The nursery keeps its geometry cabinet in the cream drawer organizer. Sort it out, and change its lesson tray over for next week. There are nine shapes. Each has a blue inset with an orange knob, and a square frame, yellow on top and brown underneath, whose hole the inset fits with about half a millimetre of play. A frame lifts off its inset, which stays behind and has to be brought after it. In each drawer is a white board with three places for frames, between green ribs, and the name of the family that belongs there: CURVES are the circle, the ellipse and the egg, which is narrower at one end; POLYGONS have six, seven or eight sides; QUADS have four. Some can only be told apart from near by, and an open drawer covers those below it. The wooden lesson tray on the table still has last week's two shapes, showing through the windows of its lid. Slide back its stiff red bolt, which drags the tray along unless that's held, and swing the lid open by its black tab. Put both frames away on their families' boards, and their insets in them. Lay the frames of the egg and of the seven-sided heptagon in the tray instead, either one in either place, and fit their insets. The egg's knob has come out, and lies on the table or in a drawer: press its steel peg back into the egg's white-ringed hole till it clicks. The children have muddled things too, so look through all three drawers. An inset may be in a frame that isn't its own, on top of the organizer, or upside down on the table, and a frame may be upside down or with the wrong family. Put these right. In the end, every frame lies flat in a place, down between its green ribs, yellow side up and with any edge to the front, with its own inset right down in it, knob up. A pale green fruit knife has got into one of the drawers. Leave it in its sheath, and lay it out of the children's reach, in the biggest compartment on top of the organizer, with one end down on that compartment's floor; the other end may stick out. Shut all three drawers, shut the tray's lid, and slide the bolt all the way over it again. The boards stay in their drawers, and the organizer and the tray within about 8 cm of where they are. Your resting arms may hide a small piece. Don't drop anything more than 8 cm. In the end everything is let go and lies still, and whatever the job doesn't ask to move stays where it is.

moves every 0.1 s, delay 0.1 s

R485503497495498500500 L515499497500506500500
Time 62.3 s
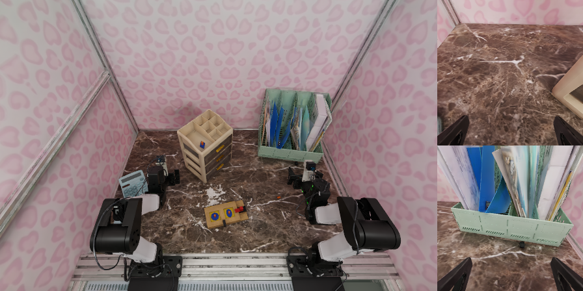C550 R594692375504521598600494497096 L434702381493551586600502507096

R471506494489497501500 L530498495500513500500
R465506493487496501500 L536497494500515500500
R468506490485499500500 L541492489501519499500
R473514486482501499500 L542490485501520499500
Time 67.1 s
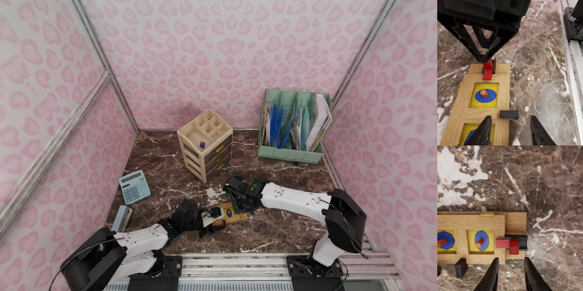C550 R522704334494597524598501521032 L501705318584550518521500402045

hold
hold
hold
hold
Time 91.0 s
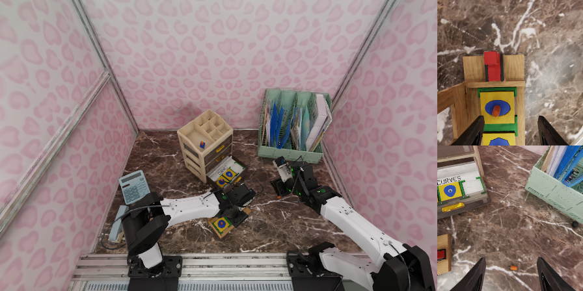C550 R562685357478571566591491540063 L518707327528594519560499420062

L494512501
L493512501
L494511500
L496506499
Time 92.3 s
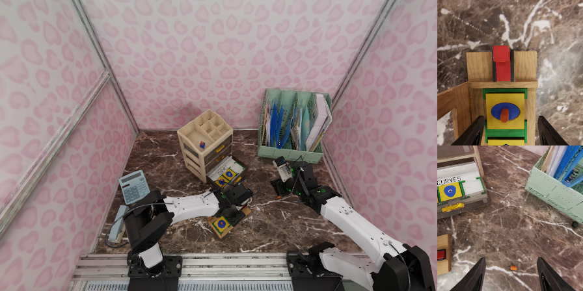C550 R562685357478571566591491540063 L515711329525595519561499421062

L498509504
L499510503
L500509501
L501508500
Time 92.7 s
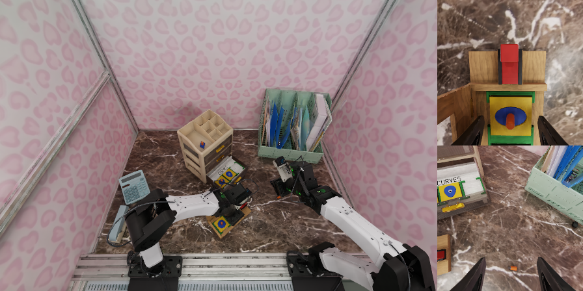C550 R562685357478571567591491540063 L514714330525595519562500421062

L502507501
L502507501
L501507500
L501505500
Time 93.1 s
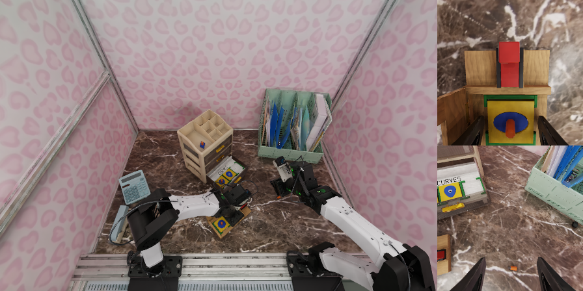C550 R562685357478571567591491540063 L514716330525595519562500421062

L501503500
hold
L501500500
hold
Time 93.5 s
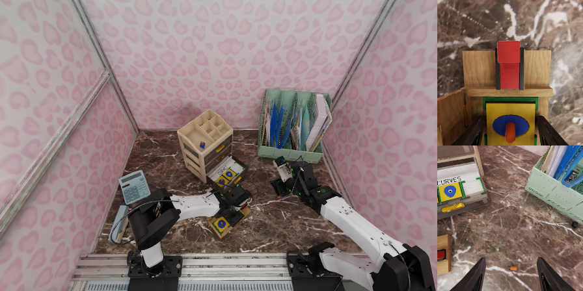C550 R562685357478571567591491540063 L514717330525595519562500421062

hold
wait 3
L500500500500499500477
L500500500500499500478
L500500500500499500488
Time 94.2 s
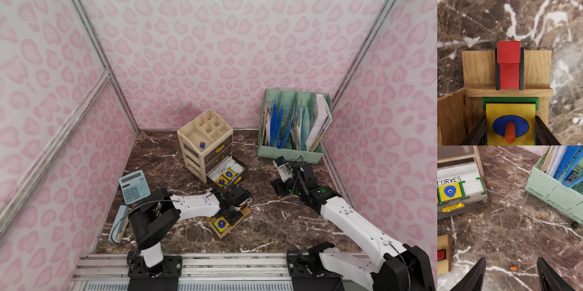C550 R562685357478571567591491540063 L514717330525595519562500421050

L500500500500499500491
L500500500500499500491
L500499500500499500491
hold
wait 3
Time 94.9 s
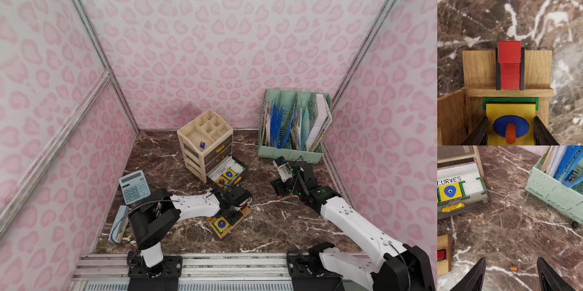C550 R562685357478571567591491540063 L514717330525595519562500422049

L500497500
L500496500501500499490
L500491500502500498490
L500488500502500497490
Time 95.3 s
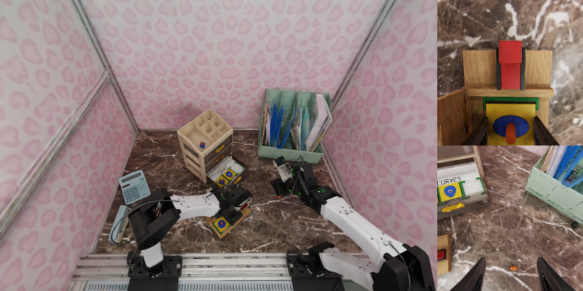C550 R562685357478571567591491540063 L514717330525595520563500422049

L500482500503500495490
L499476500504500494490
L500469500504500494490
L501465500503500496490
L501466501501500497490
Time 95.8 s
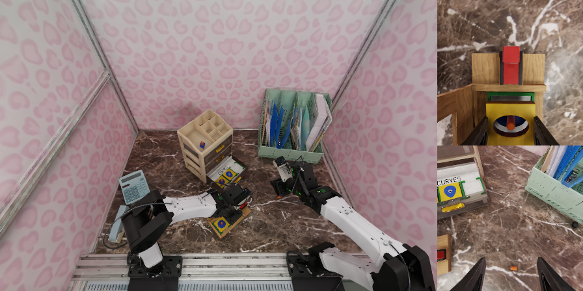C550 R562685357478571567591491540063 L514712330529593522563499422049

L504466503501500497490
L507464505501499496490
L508464505500498495490
L511460507500498494490
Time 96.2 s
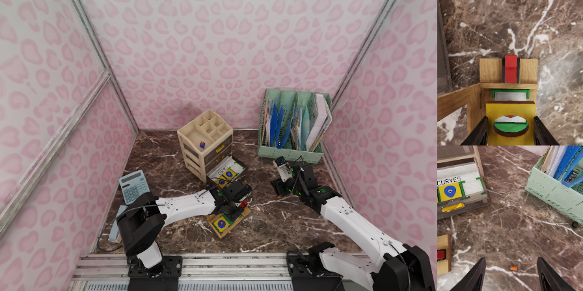C550 R562685357478571567591491540063 L516705331529593522563499423049

L512457509499497493490
L516448514499496491490
L520442517498496490490
L521440524498497492490
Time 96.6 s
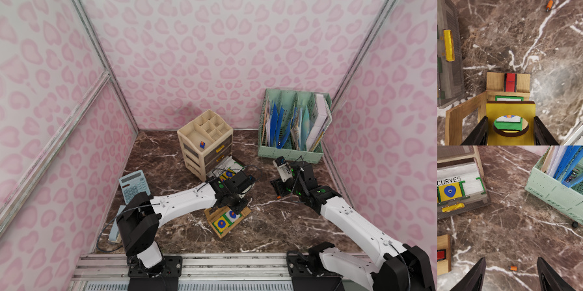C550 R562685357478571567591491540063 L520695335533591524566496425049

L520444528498498496490
L513462532498499502490
L505477532498500506490
L499489526498502508490
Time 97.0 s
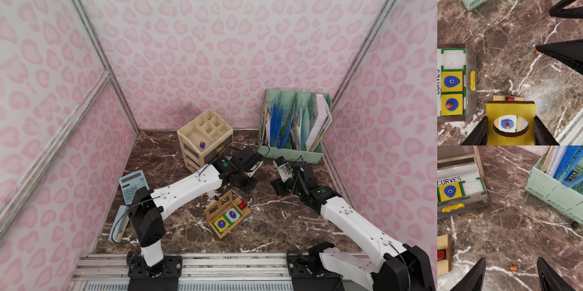C550 R562685357478571567591491540063 L529674348540587528569491429049

L494498528498503509490
L492503532499504510490
L493504530499504508490
L491510532499504508490
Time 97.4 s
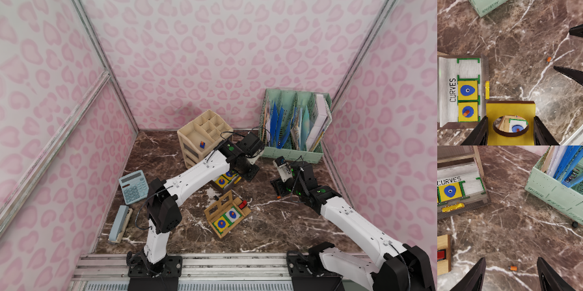C550 R562685357478571567591491540063 L530673359533590527571495430049

L489513531499503507490
L489515535499503507490
L488518536499502506490
L488521535499502505490
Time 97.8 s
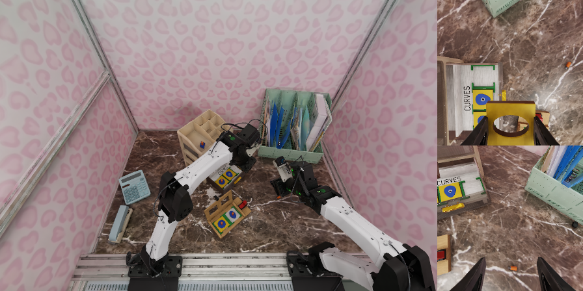C550 R562685357478571567591491540063 L528678371527593526572498430049

L488521530499502504490
L488521529499502503490
L489521529499502501490
L493513519
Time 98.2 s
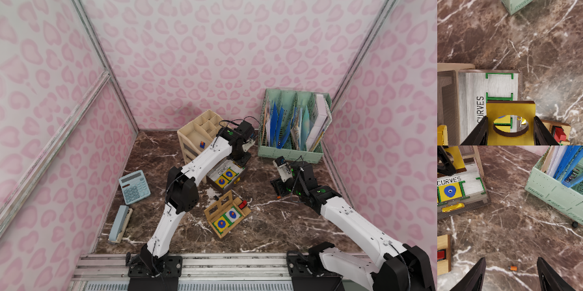C550 R562685357478571567591491540063 L523686382522594525573500432049

L495514515500502500490
L499513513
L502510511501503498490
L503515508500503498490
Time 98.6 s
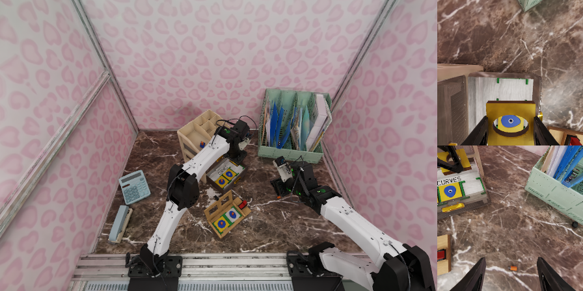C550 R562685357478571567591491540063 L521690387521595524574501433049

L502518505500503498490
L502519504500503499490
L503512503501503498490
L505503505502503497490
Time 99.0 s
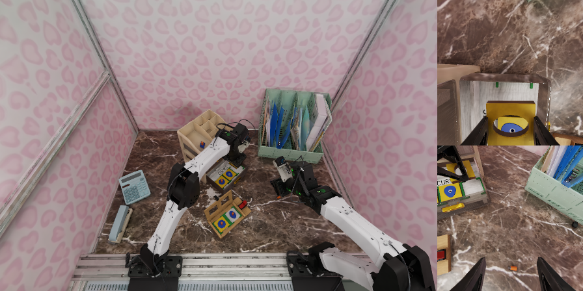C550 R562685357478571567591491540063 L520697387520595522574500433049

L504503504502503497490
L504504503502503497490
L503506502501503498490
L503503503502503497490
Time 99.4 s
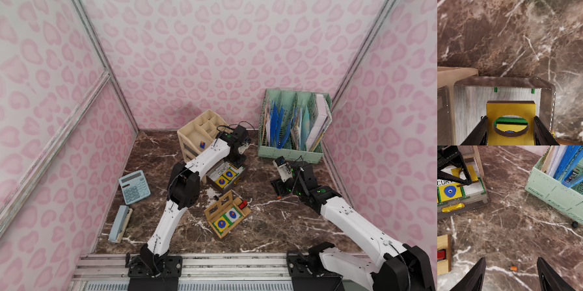C550 R562685357478571567591491540063 L520700388520595523574500433049

L504499504502503497490
L503499502502503497490
L503495503502503497490
L502495502502503497490
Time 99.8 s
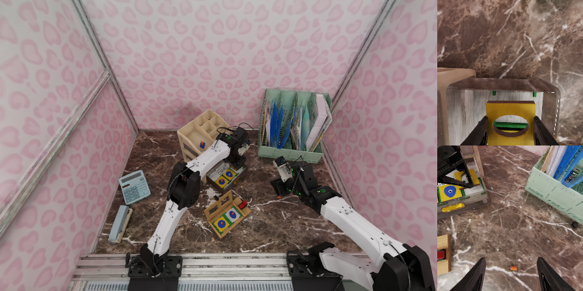C550 R562685357478571567591491540063 L521702388520595523574500433049

L502492502502503497490
L502492502502502498490
L502490502502502498490
L502490502502502498490
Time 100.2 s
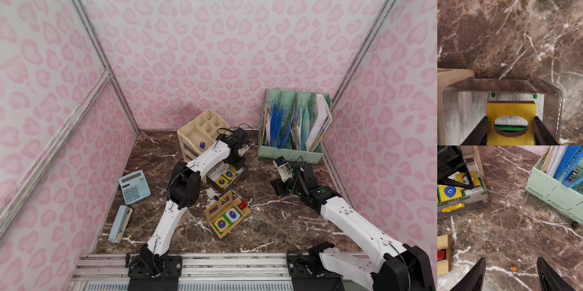C550 R562685357478571567591491540063 L521703388520595523574500433049

L502490502502502498490
L502491502
L501491501
L501492501
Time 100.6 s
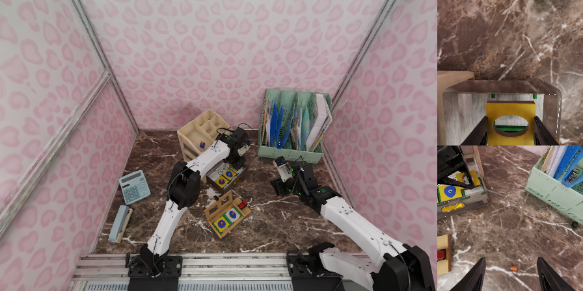C550 R562685357478571567591491540063 L521703388521595523573500431049

L501493500
L500496500
hold
L500502500
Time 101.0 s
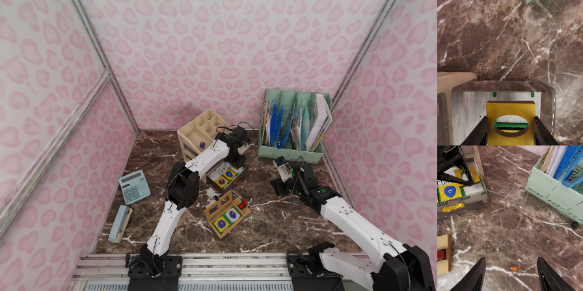C550 R562685357478571567591491540063 L521700388523594524572500431049

L500502500
L500502500
L500502500
L500502500
L500502500
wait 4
L500502499
L500503499
L500503499
L501508498
L503511497
L503513497
L502515497499501501490
L502516497
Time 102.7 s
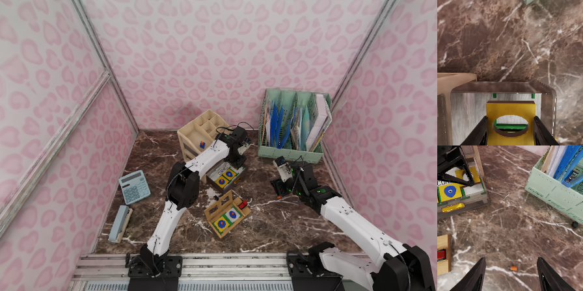C550 R562685357478571567591491540063 L521701389523594524572500431049

L502516497
L502515497
L503514497
L503513498
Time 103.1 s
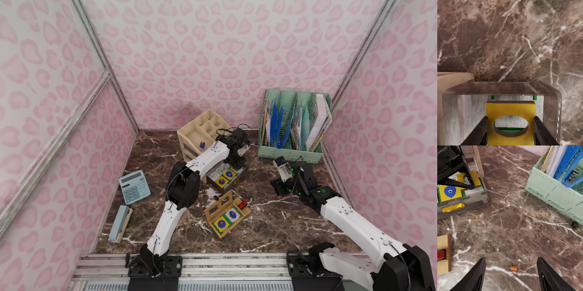C550 R562685357478571567591491540063 L521703388523594524572500431049

L503514497
L502513497
L503511497
L503510497
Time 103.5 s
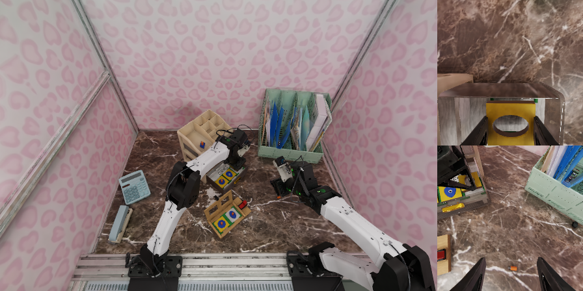C550 R562685357478571567591491540063 L521705389523594524572500431049

L502510497
L502510496
L502510496
L502509496
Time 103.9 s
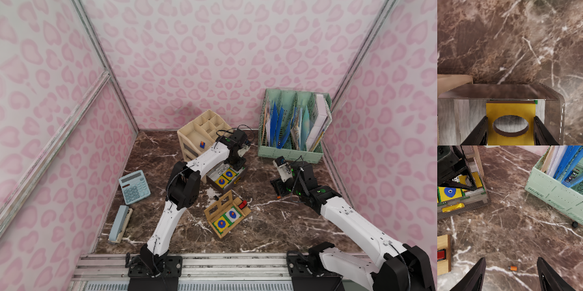C550 R562685357478571567591491540063 L522705388523594524572500431049

L501506498
L500504500
L499503501
L499503501
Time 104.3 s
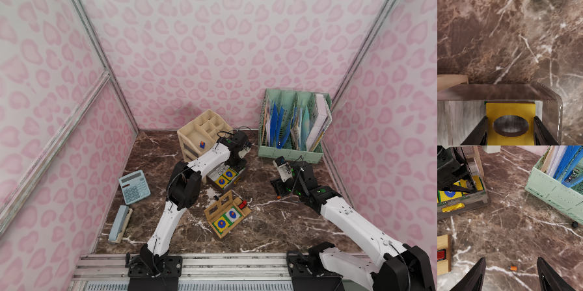C550 R562685357478571567591491540063 L522706388523594524572500430049

L499503501
L499503501
L499502501
hold
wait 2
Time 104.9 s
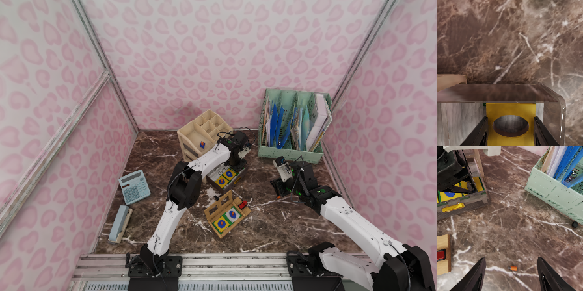C550 R562685357478571567591491540063 L522707387523595523572500430049

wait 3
L500500500
L500501500499500500490
L500502500
L500503501
L500503499
L500503499
L500504499
L500505499
L500505499
L500505499
L500505499
L500505499
L500505499
L500505499
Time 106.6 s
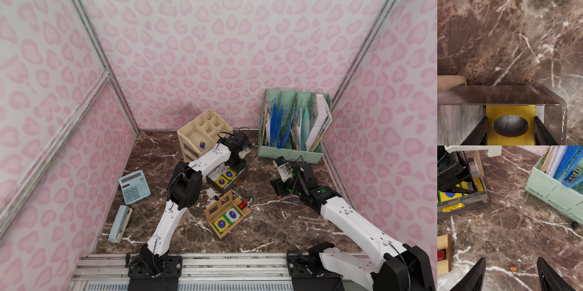C550 R562685357478571567591491540063 L522708388523595523572500430049

L500505498
L500504497
L500504497
L500504498
L499502498
L500499498
L500496498
L500492497500500500490
L500488498
L500485498499500501490
L499485498
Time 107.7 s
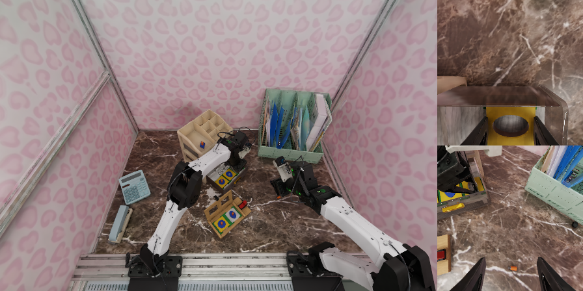C550 R562685357478571567591491540063 L522708388523595523572500430049

L500484499
L499488499
L500491500
L500493501
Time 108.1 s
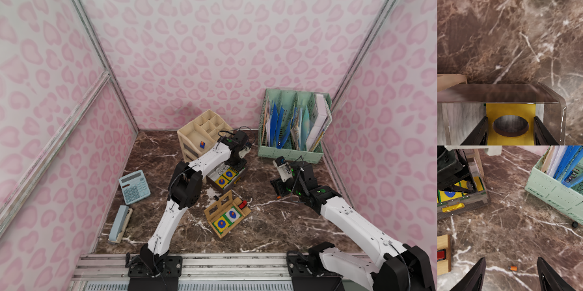C550 R562685357478571567591491540063 L522707388522595522572500430049

L501494501
L501494501
L501495501
L500495501
L501494500
L501493500
L501493501
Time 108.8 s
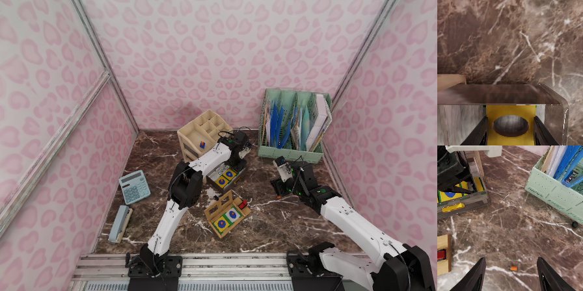C550 R562685357478571567591491540063 L522708388521595522572500430049

L500493501
L500493501
L500493501
L500493501
L500493501
L501493500
L500494501
L500494501
L500494501
L500494501
L500494501
L501495501
L500495501
L500496501
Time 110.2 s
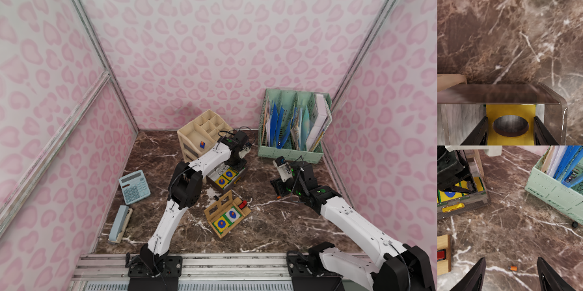C550 R562685357478571567591491540063 L522707388522595522572500431049

L500496500
L500497500
L500497500
L500497500
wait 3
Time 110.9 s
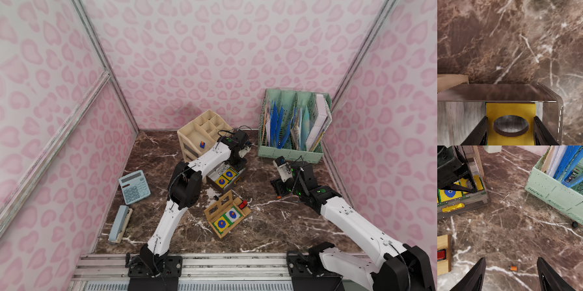C550 R562685357478571567591491540063 L522706388522595523572500431049

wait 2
L500504500
L499506500
L499507500499500501490
L499508500
L499508500
L499509500
L499510500
L499511500
L499512500498500501490
L499512500
L500512500
L500512500
L500512500
L499511500
L499512500
L499511500
L500511500
L500511500
L500510500
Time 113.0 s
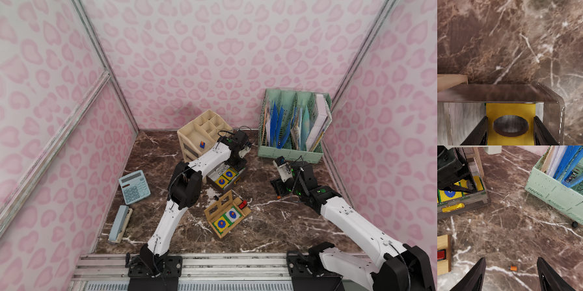C550 R562685357478571567591491540063 L522707388522595522572500431049

L500505500
hold
hold
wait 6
L500501500500500500514
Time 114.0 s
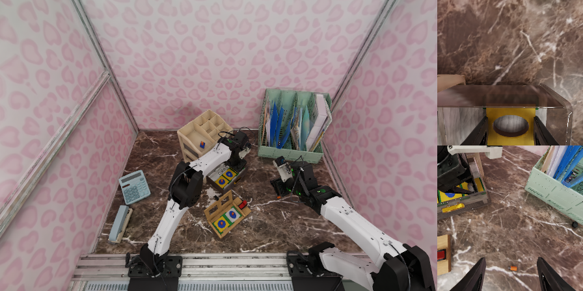C550 R562685357478571567591491540064 L522709388521595522572500431049

L500501500500500501510
L500501500500500500506
hold
hold
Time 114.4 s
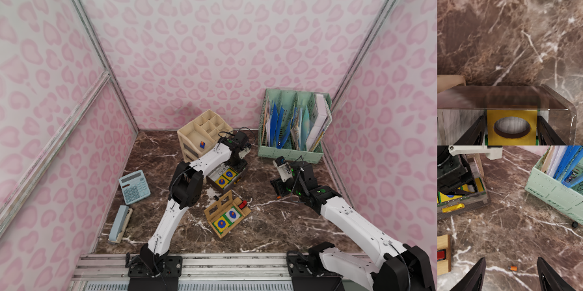C550 R562685357478571567591491540064 L522709388521595522572500431059

hold
L499500500
L497500502
L497489501
L498479500
L498469500
L498462501
L499468495498501501500
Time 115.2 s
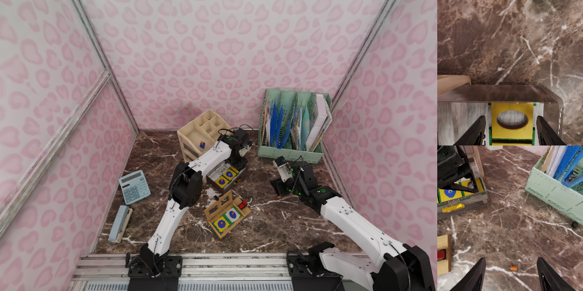C550 R562685357478571567591491540064 L523703389522595523572500431059

L498478490496502503500
L497489483495503504500
L496495479494503505500
L498494474494505505500
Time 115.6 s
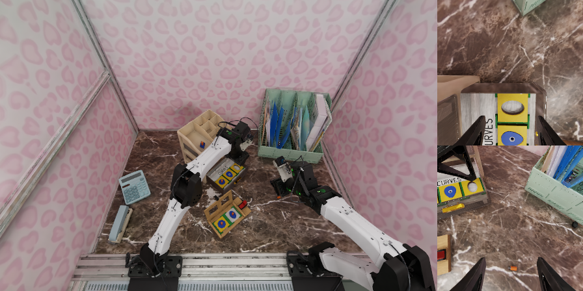C550 R562685357478571567591491540064 L523695389522595523572500431059

L501490472495507504500
L502483464495509503500
L502477457495511503500
L500472456495511502500
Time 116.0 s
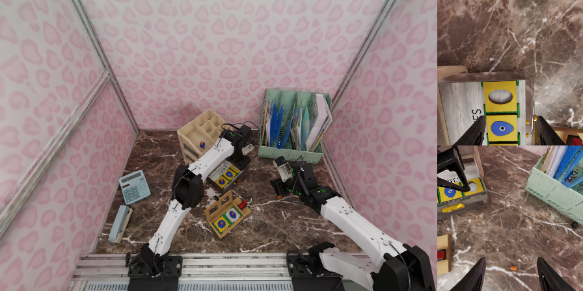C550 R562685357478571567591491540064 L523697381518597515569499427059

L500464454496511500500
L498461453496511499500
L495462451495511499500
L494464450494510498500
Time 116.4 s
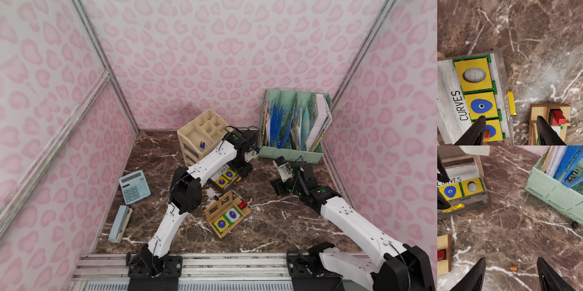C550 R562685357478571567591491540064 L524693369516598508561496421059

L493465450493509496500
L492471460494507496500
L492471463495505495492
L493472464495504494492
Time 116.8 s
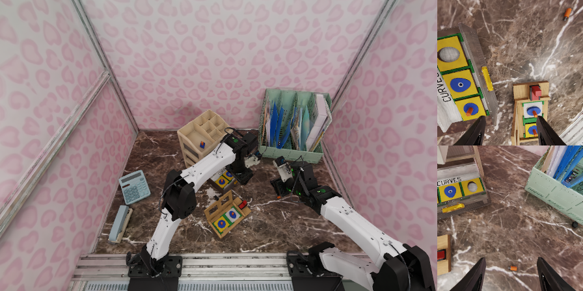C550 R562685357478571567591491540064 L522687357518598500556490418057

L492471459495503491490
L492467458495501488493
L492467462496497485489
L494469469497494482492
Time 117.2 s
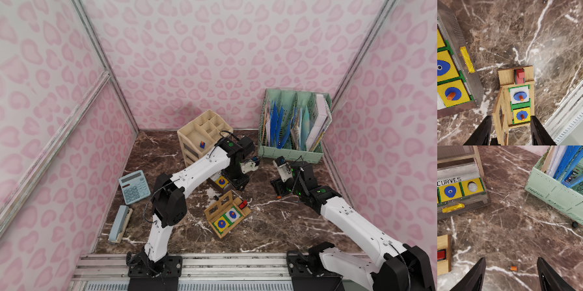C550 R562685357478571567591491540064 L519683346522597493554482417043

L498484473502489482483
L501498476506486482487
L504512482511487489492
L509518490515490493500
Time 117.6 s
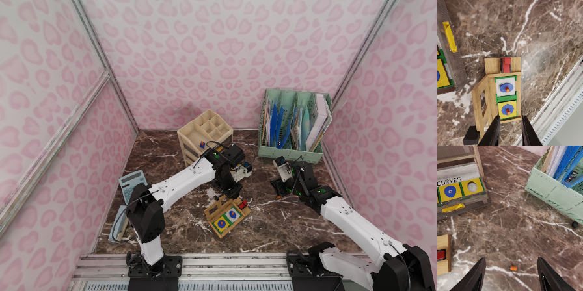C550 R562685357478571567591491540064 L514683335533594495559475423025

L511514500516493496500
L505519503517495500500
L502518503517496503500
L500513502516497503500
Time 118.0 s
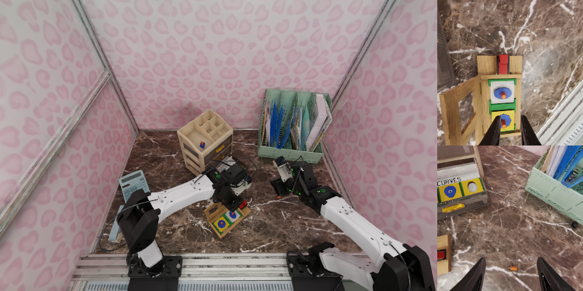C550 R562685357478571567591491540064 L515694330531595505562484423024

L500511503514498502500
L499509506512498501500
L499509505510498500500
L499507504509499500500
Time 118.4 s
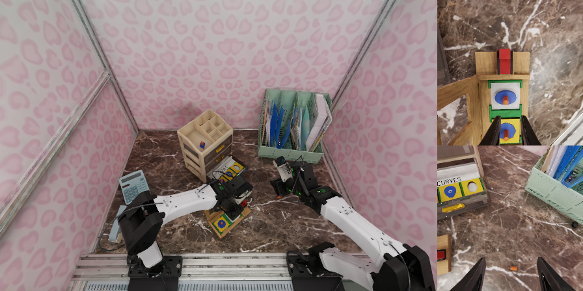C550 R562685357478571567591491540064 L514702329526596513562494422024

L500502504507499499500
L501501504506499499500
L501501505505499499500
L500504503504499499500
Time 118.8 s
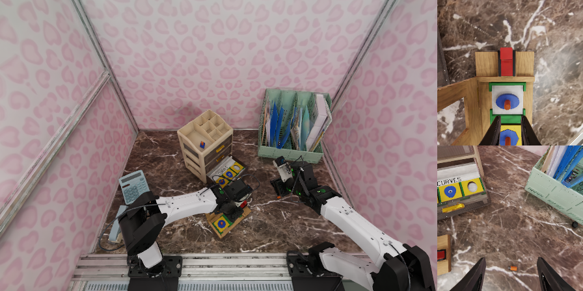C550 R562685357478571567591491540064 L514705329526595517562497421024

L499506502503499500500
L499507502
L500507502
L500505501
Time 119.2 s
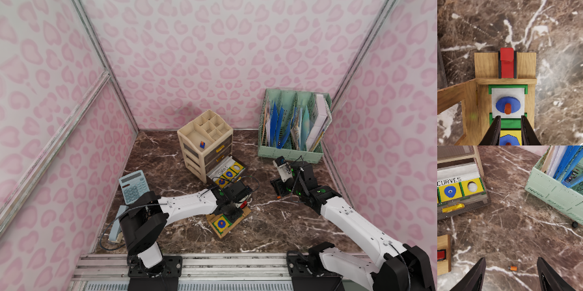C550 R562685357478571567591491540064 L514707329526595518562498422024

L499502501
hold
L499499501
L499499501
